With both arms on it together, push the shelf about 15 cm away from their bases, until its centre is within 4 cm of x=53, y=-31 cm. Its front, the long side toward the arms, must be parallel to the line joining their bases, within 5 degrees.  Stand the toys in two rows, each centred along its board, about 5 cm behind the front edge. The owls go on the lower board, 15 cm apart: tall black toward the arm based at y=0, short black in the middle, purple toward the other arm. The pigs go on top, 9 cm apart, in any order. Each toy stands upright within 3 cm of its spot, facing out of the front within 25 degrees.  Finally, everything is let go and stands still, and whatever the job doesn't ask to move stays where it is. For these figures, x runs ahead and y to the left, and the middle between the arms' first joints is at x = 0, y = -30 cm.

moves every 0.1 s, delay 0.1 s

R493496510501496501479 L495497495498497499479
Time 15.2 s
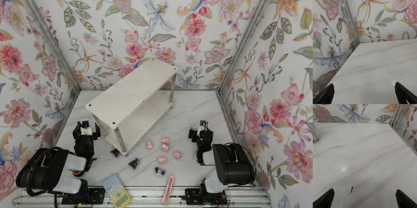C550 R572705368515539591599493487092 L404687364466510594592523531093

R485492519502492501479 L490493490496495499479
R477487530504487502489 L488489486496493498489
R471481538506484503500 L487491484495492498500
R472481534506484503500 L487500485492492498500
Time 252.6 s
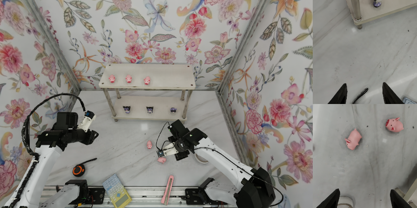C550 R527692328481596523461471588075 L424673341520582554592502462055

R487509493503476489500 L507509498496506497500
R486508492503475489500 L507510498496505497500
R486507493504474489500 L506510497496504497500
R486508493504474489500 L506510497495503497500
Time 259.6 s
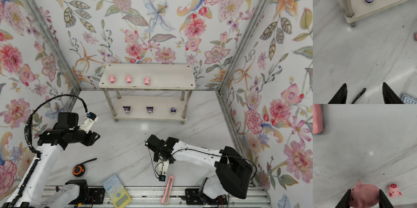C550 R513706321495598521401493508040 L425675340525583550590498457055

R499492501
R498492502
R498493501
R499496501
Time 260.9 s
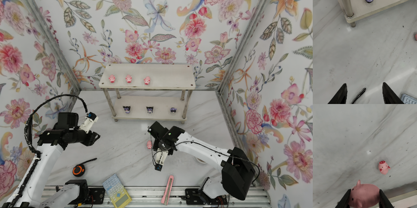C550 R510691330481596520406477526040 L425675340525583550590498457055

R492466514487518517500
R491467514487518517500
R491470514486518517500
R490471515485518517500
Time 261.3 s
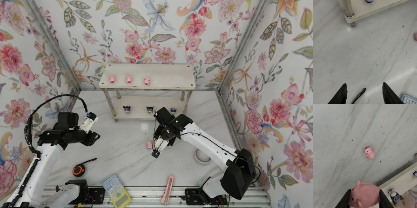C550 R508678338468593518419463545040 L425675340525583550590498457055

R489470516485518518500
R489469517485518518500
R490468517485517519500
R490467517485517520500
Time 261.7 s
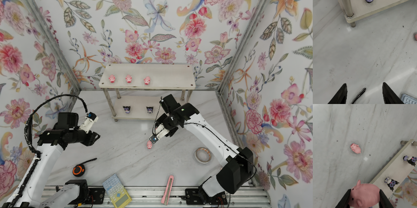C550 R507666345455588517436455562040 L425675340525583550590498457055

R491465517485517521500
R491463517486517521500
R492459517486516522500
R493457517486515523500
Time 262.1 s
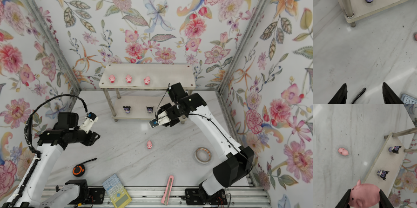C550 R507653352442579519458451576040 L425675340525583550590498457055

R494457518485515523500
R494458519485514523500
R493463521485514523500
R494466523485513522500
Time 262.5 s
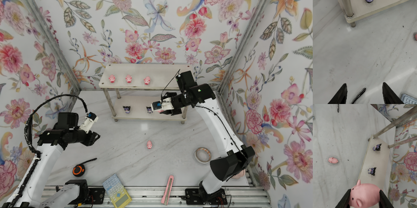C550 R509638359431568524481451585040 L425675340525583550590498457055

R495471526485513521500
R496473529486513520500
R497478530486513519500
R497479532486512519500
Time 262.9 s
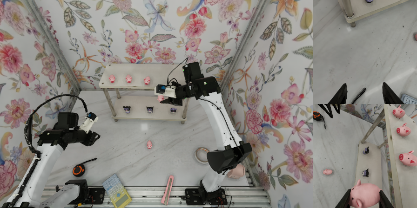C550 R510629367424559529503459591040 L425675340525583550590498457055

R498480535487512519500
R499481538488512519500
R501483539488512519500
R502483540489511519500
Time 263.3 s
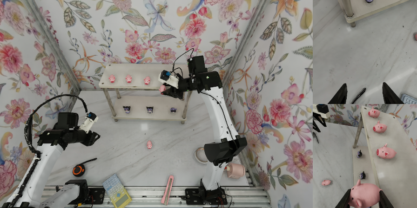C550 R512624377421552534521472594040 L425675340525583550590498457055

R503485541489510520500
R503487541489509519500
R500490530492506515500
R499494527494503513500
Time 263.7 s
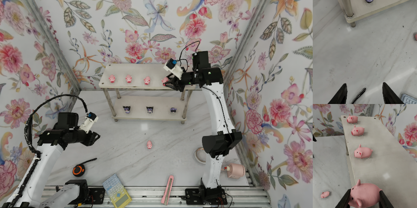C550 R516622388419544539536486592040 L425675340525583550590498457055

R498497523495501512500
R498496521497500511500
R497503518499497508500
R494507513500494506500
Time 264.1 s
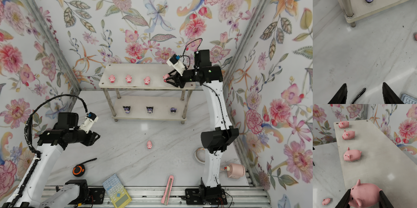C550 R517622393417541538540495592040 L425675340525583550590498457055

R493506511502493505500
R493507509503493505500
R494507507503493504500
R495508506503493504500
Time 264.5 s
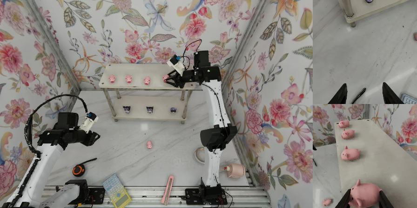C550 R517626394415540534536498593040 L425675340525583550590498457055

R495505505504493503500
R495509505503493503500
R495508506502494503500
R495509506501495503500
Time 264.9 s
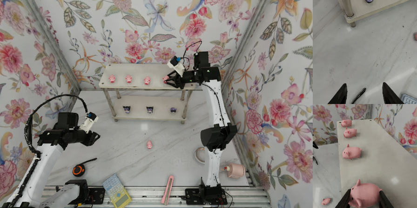C550 R516626393414539532533495594040 L425675340525583550590498457055

R496508506500496503500
R496507506500496503500
R496507506500497503500
R496507507500497503500
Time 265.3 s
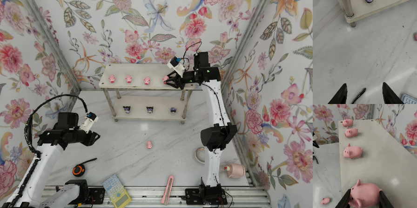C550 R516626393413538531531495595040 L425675340525583550590498457055

R496506506500498502500
R497502505
R499500503
R499500502
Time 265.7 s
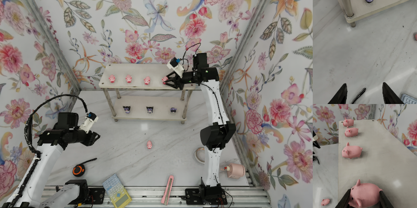C550 R516628395412537529529496595040 L425675340525583550590498457055

hold
hold
hold
hold
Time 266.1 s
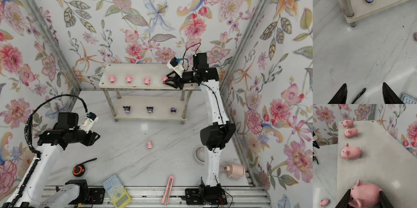C550 R515628395412536529529495595040 L425675340525583550590498457055

R500501500499500500532
R500501500499500500532
R500500500500500500520
hold
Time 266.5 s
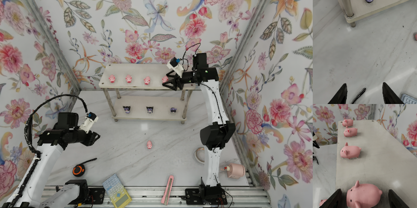C550 R515628396411536529529495595071 L425675340525583550590498457055

R500498498
R500498498
R500498498
R507493496500501500500
R515489494500503500500
R522481488499507499500
R526474481498510498500
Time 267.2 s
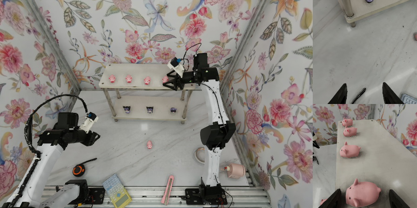C550 R518628396412537530531497595071 L425675340525583550590498457055

R512470467497514494500
R498469456495518491500
R494476462495516492500
R488484464494518492495
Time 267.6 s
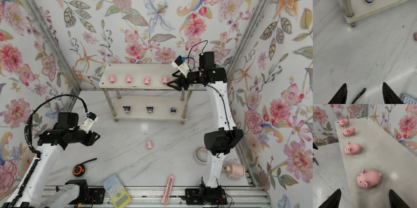C550 R519620385418542539542497591071 L425675340525583550590498457055

R490497469491522491495
R496505480491520492492
R494503478495522493492
R496505476496526493493
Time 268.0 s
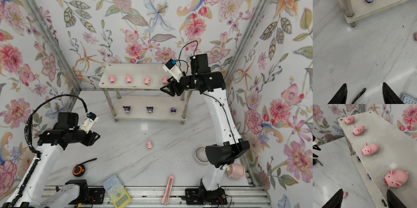C550 R513621376428552545553502585061 L425675340525583550590498457055

R500504483498522495500
R494502488501521496500
R494509496502522497500
R491519496500523496500
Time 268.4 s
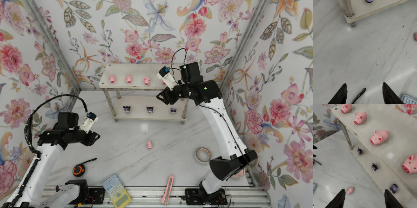C550 R510628367440562551567503574059 L425675340525583550590498457055

R486521495502521497500
R489517499505521499500
R490517501506520500500
R495503506507517501500
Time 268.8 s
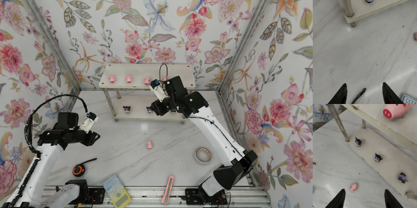C550 R503642361452570553576502565059 L425675340525583550590498457055

R494503506508516502500
R493507504508517502500
R490519498506517501500
R493509500507514502500
